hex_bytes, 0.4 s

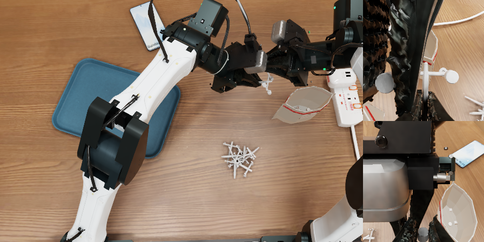R 179 677 363, -81 56 18, 23 2 97, 8. L 170 730 345, 83 52 -20, -22 -3 -98, 4. Camera 900, 0 95 32, 100 0 0

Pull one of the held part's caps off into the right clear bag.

6F080E69D800837869FFF800800800800800800FFF
